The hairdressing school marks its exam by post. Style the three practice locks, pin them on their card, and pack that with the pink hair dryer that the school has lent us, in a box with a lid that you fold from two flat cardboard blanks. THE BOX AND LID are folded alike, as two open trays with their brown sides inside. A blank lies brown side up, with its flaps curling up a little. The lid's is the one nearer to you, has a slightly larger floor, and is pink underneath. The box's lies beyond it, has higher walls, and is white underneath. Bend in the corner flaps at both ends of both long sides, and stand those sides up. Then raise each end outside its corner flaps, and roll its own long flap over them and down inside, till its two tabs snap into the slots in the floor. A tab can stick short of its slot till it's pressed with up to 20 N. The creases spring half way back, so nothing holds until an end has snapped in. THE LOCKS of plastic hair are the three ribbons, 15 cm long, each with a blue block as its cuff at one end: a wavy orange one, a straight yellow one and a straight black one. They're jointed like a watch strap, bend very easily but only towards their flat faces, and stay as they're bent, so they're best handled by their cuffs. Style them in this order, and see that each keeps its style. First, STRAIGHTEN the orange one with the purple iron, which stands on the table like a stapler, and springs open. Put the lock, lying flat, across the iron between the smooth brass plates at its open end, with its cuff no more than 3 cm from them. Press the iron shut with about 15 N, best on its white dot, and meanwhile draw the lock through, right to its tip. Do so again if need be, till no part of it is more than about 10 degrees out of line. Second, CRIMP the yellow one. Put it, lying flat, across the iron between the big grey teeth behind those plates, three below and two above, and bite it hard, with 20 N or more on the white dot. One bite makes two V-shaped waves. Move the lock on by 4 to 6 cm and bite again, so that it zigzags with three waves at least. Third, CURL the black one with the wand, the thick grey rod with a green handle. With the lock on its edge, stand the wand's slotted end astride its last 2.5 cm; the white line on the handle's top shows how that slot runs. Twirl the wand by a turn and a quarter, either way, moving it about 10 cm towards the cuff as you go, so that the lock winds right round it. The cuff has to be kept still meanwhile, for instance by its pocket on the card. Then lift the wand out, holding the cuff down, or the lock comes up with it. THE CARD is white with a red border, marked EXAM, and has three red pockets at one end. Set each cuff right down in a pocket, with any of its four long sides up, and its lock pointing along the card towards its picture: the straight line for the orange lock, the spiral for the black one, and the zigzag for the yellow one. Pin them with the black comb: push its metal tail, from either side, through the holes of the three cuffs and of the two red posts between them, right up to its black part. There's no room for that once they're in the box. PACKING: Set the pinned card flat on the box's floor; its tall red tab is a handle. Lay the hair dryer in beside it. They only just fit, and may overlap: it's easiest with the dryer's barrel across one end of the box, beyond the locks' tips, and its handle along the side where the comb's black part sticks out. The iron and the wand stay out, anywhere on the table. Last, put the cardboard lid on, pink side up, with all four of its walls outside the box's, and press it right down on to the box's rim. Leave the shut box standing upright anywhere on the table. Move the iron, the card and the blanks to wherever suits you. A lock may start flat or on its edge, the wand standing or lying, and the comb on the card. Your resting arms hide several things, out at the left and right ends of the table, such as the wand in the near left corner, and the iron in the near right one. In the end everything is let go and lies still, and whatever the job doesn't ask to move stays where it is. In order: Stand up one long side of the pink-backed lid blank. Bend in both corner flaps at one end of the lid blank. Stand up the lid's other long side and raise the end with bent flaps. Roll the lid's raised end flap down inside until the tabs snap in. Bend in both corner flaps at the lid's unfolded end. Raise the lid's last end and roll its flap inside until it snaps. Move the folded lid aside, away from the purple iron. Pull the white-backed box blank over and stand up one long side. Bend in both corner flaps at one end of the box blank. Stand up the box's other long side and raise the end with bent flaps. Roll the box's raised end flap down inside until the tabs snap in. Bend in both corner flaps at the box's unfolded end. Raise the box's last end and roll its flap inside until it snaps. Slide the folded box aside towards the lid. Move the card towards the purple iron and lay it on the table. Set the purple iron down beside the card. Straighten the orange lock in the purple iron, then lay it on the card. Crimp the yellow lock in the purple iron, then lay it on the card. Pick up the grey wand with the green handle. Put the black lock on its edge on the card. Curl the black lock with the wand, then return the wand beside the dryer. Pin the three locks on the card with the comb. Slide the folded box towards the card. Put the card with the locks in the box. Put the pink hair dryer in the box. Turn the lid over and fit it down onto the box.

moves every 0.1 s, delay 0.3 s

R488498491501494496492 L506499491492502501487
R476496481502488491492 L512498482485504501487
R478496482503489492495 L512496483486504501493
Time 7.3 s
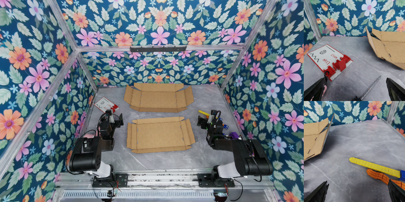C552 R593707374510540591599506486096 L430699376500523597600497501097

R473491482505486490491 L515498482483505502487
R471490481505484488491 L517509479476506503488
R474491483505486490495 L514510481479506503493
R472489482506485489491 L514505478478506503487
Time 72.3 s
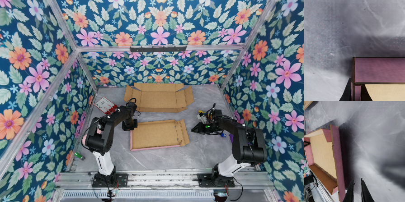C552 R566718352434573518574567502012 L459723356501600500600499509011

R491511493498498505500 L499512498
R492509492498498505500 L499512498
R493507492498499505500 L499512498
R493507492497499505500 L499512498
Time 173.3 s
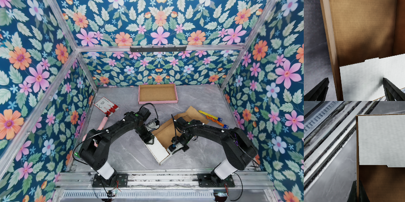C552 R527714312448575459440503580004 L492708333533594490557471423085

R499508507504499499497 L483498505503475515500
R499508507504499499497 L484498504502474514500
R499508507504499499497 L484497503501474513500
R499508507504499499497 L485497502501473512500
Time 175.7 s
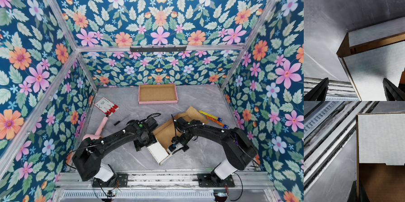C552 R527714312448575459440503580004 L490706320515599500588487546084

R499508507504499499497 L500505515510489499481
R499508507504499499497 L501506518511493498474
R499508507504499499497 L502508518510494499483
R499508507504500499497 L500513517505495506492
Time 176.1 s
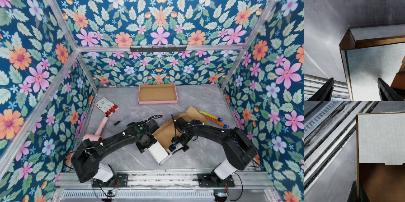C552 R527714312448575459440503580004 L492707321519598504581481556059

R499508507504500499497 L498517515500496513500
R499508507504500499497 L497518514499497514500
R499508507504500499497 L494516512500498513500
R499508507504500499497 L492512510503498510495
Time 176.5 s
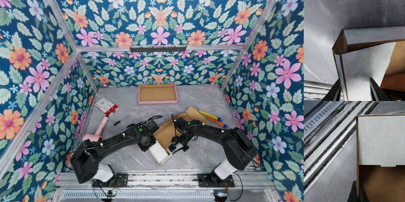C552 R527714312448575459440502580004 L494711323518598504580483558044

R499508507504500499497 L491511510504498509495
R499508507504500499497 L491513509504498509493
R499508507504500499497 L491514509504498508495
R499508507504500499497 L491515509504498509493
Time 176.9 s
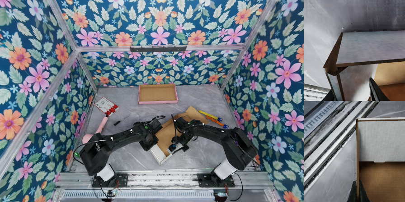C552 R527714312448575459440502580004 L495714323514599500580488559040

R499508507504500499497 L490515508503498509495
R499508507504500499497 L489516508503499510493
R499508507504500499497 L489516508503499510495
R499508507504500499497 L490515508503499510493
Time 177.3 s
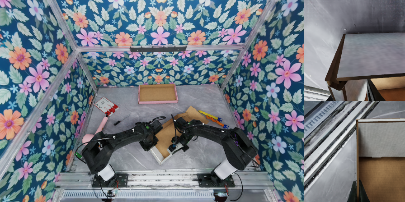C552 R527714312448575459440502580004 L494717323511599499580492559032

R499508507504500499497 L490514508503499510495
R499508507504500499497 L491511508503499509500
R499508507504500499497 L492507509504499508500
R499508507504500499497 L492504509505499507500
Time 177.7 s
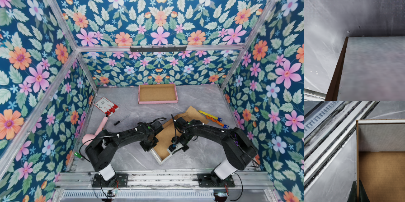C552 R527714312448575459440502580004 L493720322507600496581497559025

R499508507504500499497 L492502509505499507500
R499508507504500499497 L492502509505499507500
R499508507504500499497 L492502509505499507500
R499508507504500499497 L492502509505499507500
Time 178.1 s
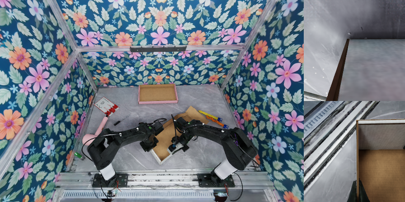C552 R527714312448575459440502580004 L493721322506600495581498559024

R499508507504500499497 L492502509505499507500
R499508507504500499497 L492502509505499506500
R499508507504500499497 L493501508505500505500
R499508507504500499497 L494500507504500504500
R499508507504500499497 L494500507504500503500
R499508507504500499497 L495500507503500503500
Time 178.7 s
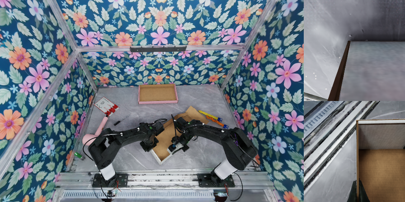C552 R527714312448575459440502580004 L493722323503600496580500560024

R499508507504500499497 L495500506503500503500
R499508507504500499497 L495500506503500503500
R500508507504500499497 L495500506503500503500
R500508507504500499497 L495500506503500503500
R500508506504500499497 L495500506503500503500
R500508506504500499497 L496500505503500502500
R500508506504499499497 L497500504
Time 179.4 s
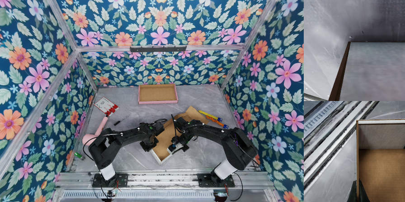C552 R527714312448575459440502580004 L492722323502600497580500559024

R500508506503499499497 L498499502
R500508506503499499497 L499499502
R500508506503499499497 L499499501
R500508506504499499497
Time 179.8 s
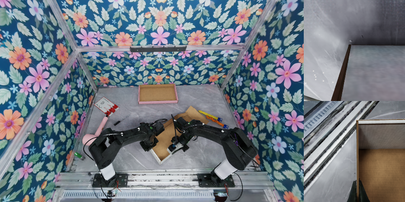C552 R527714312448575459440502580004 L492722324500600499580500559024

R500508506504499499497
R500508506504499499497
R500508506503499499497 L499499501
R500508506503499499497
R500508506503499499497 L498500499500500500485
R500508506504499499497 L498500498500500500485
R500508506504499499497 L499500498500500499481
R500508506504499499497 L501500498500501498487
R500508505504499499497 L502500498500501498490
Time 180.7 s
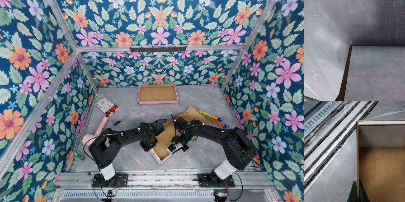C552 R527714312448575460441502581004 L490722324498600499580502560012

R500508505504498499497 L502500498500501498490
R501508505503498499497 L502500498500501498490
R501508504503498498497 L502500498
R500508505504498499497 L502500498
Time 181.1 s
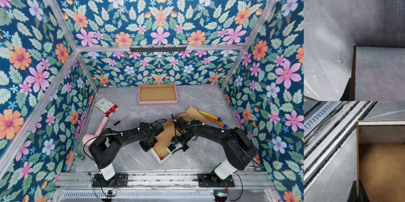C552 R527714312447575460441502581004 L490722324498600500580501561010

R500508505504498499497 L503500498
R500508505504499499497 L502500498
R500508505504498499497 L502500498
R500508505504498499497 L502500498
R501508505503498499497 L502500498
R501508505503499499497 L502500498
R500508505504498499497 L502500498
R500508505504498499497 L502500498
R500508505504498499497 L502500498
R500508505504499499497 L502500498
R500508505504498499497 L502500498
R500508505504499499497 L502500498
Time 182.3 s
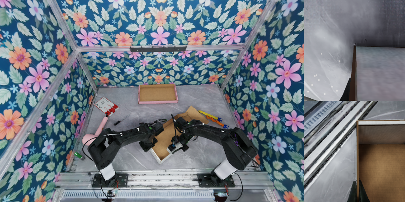C552 R527714312448575460441502581004 L490722324499600500580501561010

R501508505503499499497 L502500498
R501506505503498499514 L502500498
R501504504503498498509 L502500498
R500502505504499499518 L502500499
R500497504503499500509
R505483508502500500506
R510469512
R510466513
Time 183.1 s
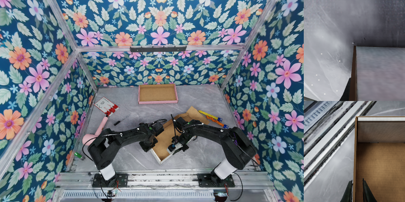C552 R527716312450577460440502580023 L491722324500600501580500559010

R512458515
R515454512
R513457511502499502500
R516455511502504501500
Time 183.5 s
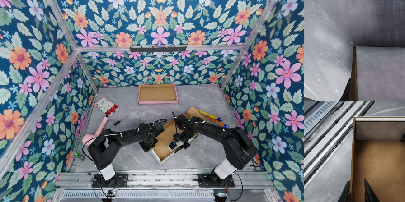C552 R530710315451577460440503580023 L491722324500600501581500559010

R520454509500508498500
R518461506499508498500
R514469503499510497500 L498492500
R511479498497512496500 L498483500
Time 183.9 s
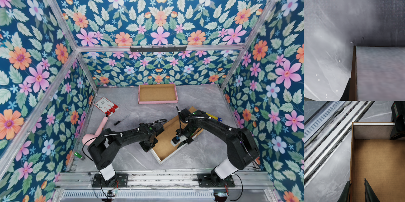C552 R535699321449578463443502582023 L491722324500600501581500559010

R511483499497516494500 L495478504500500501490
R511484501497519494500 L493475507501501501490
R512486501496521493495 L487479515502506500490
R512489500495523492495 L482483523503509499490
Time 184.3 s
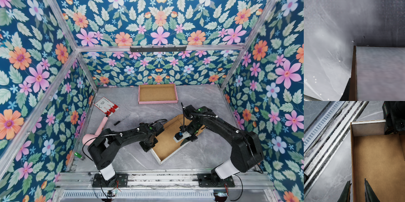C552 R537695321450580467452506587023 L490720323498600498581502559010

R512491500495525491495 L478488528503513499490
R512492500495527491500 L478490529504515498490
R512491502496528491500 L480490530504517498490
R512491504497528491500 L481489531504518498490
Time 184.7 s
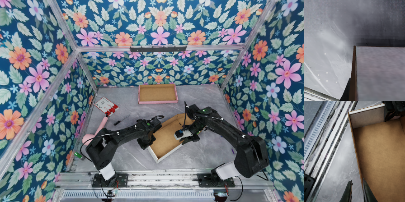C552 R541693321451583472470513594017 L484718328497600497584504554010

R512492505497528491500 L481489532505519498490
R512493505497529491500 L481490532504519498490
R512493505497529491494 L480493531504519498490
R512493506497529491494 L480494531503519499490
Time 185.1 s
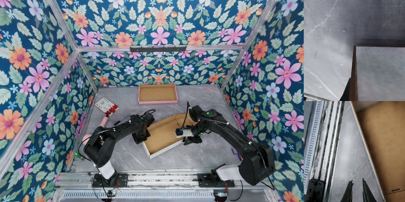C552 R544693320454587480494520598017 L476717336498600497591503542010

R512493506497529491495 L480496531503519499490
R512493505497529491500 L480497531502519500490
R512493504498529491500 L481499529502518500490
R512492503498528491500 L483500527502517500490
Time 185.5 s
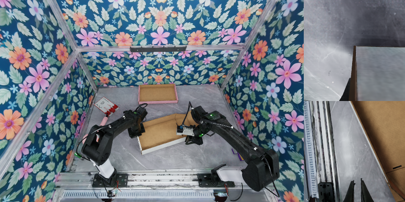C552 R547692321459590486518523596010 L469716344499600499596501529010

R509493502499521494500 L489500520502513500490
R509493501498521494500 L494506515502509500490
R509493501499521494500 L499510512503506500490
R508492501500518495500 L500510511503504499490
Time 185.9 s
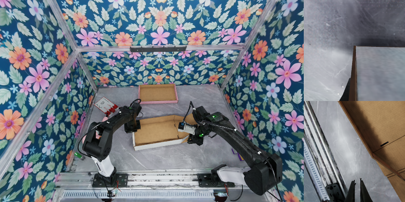C552 R550692322465593492542523588009 L463716350499600499599501515010

R509491502500520494500 L500508509503502499490
R510491502499522493500 L499506506
R510490502499525492500 L499505505
R510489503499526492500 L500504504
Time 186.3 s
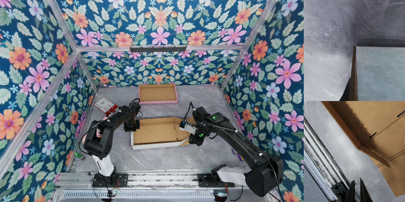C552 R552692322471596494557522579009 L463718352499600500600501510010

R508488505501520495500 L500504504
R508487506502521495491 L499504504
R508487506502522495491 L499504504
R506486506503518496500 L499504504
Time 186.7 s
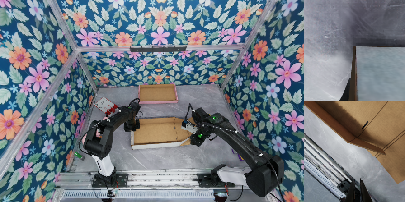C552 R555693320480598494574520564009 L463718352499600500600501509010

R503486506503513498500 L500504503
R501487506504508500500 L500504503
R500488506504505501500 L500504503
R499489506504503501500 L499503502
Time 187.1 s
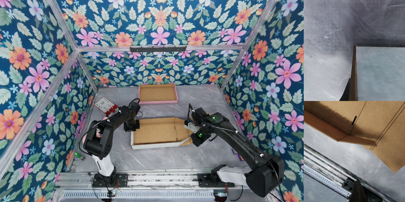C552 R558693320485599494584516552000 L463718352499600501600500509010

R499489506505503502500 L499503502
R498488506505502502500 L499503502
R498488506505502502500 L499503502
R498488506505502502500 L500503502
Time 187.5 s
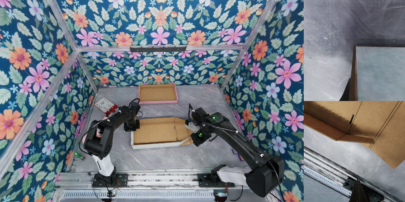C552 R558692320486599494585515550000 L463718353500600501600500509010

R498488506505502502500 L500503501
R498489507505502502500
R498489506505502502500
R498488506505502502500
R498488506505502502500
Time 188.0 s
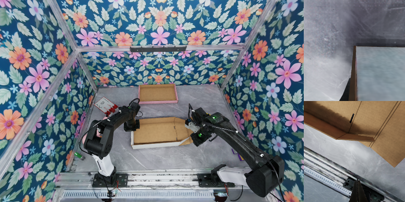C552 R558692320486599494585515550000 L462719353500600501600500509010

R490501509505502503500 L500502501
R483514511505502503500 L500504500
R477526512504502503500 L500506500
R481523512504503502500 L500505500
R483522515505504503500 L500506501
R485523518507504504500 L500507501
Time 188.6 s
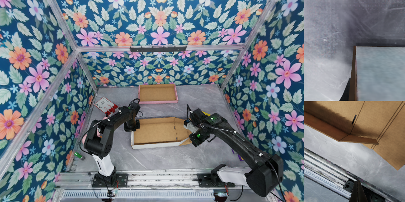C552 R554699320487599493585515551000 L462720353500600501600500509010

R489526517506504503500 L500509501
R491527516506503503500 L500510501
R492522520506503503500 L500509502
R492518523506503504500 L500512500
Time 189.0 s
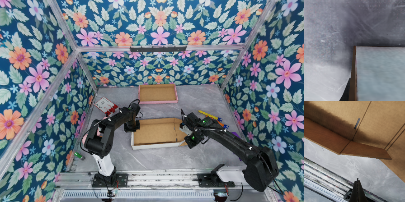C552 R552707321487599493585515550000 L463722353500600501600500509010

R491509536506502504500 L500512500
R491502546506502504500 L500512500
R488495553506501504500 L500512500
R482489557508500504500 L500512500
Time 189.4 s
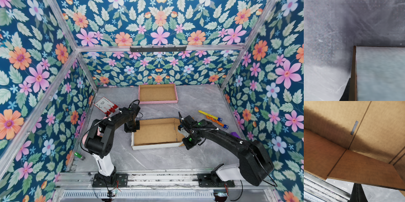C552 R551716324487599493586514549000 L463722352500600501600500509010

R481482551508499505500 L500512500
R483478545508500504500 L500512500
R493467534507500504500 L500512500
R501458524505500503500 L500512500
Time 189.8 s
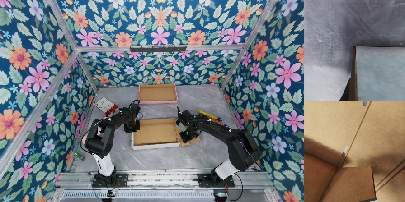C552 R548717336487599493586515548000 L463722352500600501600500509010

R505460528502504502500 L500512500
R504465535501508501500 L500512500
R502477529500507501500 L500512500
R501488530498509500500 L500512500
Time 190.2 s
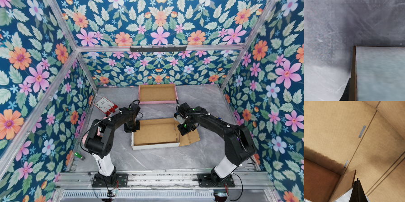C552 R546708345485599498587514548000 L463722352500600501600500509010

R501492533497512500500 L500512500
R499491546499515501500 L500512500
R500490539501514502500 L500512500
R500490537500514501500 L500512500
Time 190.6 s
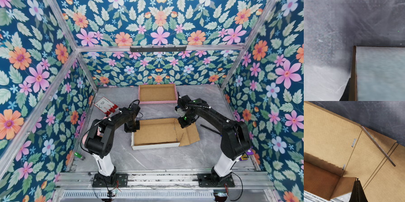C552 R546705355486599496590514542000 L463722352500600501600500509010

R499489538499515501500 L500512500
R498490548500517501500 L500512500
R501493537500514501500 L500512500
R503500524499512501500 L500512500
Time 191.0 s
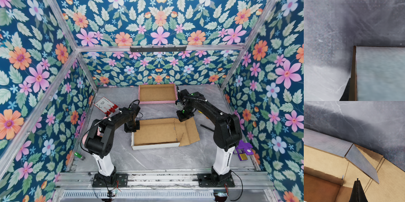C552 R545704367485599497594515531000 L463722352500600501600500509010

R504506516499510501500 L500512500
R502513512500507501500 L500512500
R502519510502506501500 L500512500
R502520504503504502500 L500512500
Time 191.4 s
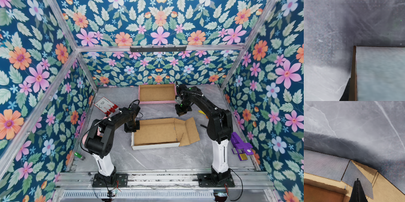C552 R545707376486599496597515520000 L463722352500600501600500509010

R503520499503504502500 L500512500
R502508490505503502500 L500512500
R501494483507503503500 L500512500
R498482476508503504500 L500512500
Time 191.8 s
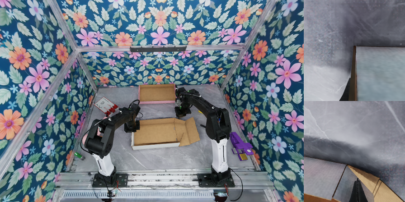C552 R546718372487599491597514517000 L463722352500600501600500509010

R491476475510502504500 L500512500
R488472480510502504500 L500512500
R489471483508502504500 L500512500
R496462494507503503500 L500512500
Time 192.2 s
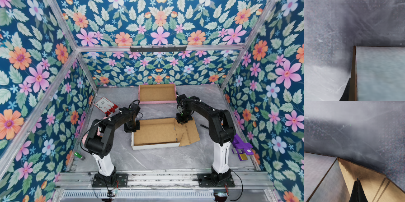C552 R547719361487599492598514517000 L463722352500600501600500509010

R503454501506504503500 L500512500
R514450508505503503500 L500512500
R522447514505503503500 L500512500
R524452515505502503500 L500512500
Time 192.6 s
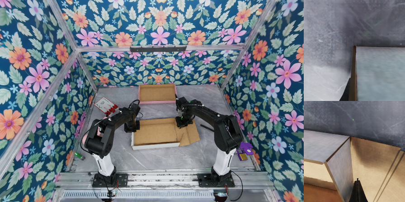C552 R546712356487599494597514518000 L463722352500600501600500509010

R531459512504502505514 L500512500
R534465509504501508506 L500512500
R528471507504501509500 L500512500
R526478504507502515500 L500512500
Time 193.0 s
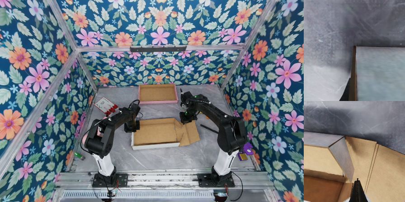C552 R554703360485599495598515514005 L463722352500600501600500509010

R523485499509502521507 L500512500
R524491494509503526513 L500512500
R526494497511504529510 L500512500
R524496500513504530510 L500512500
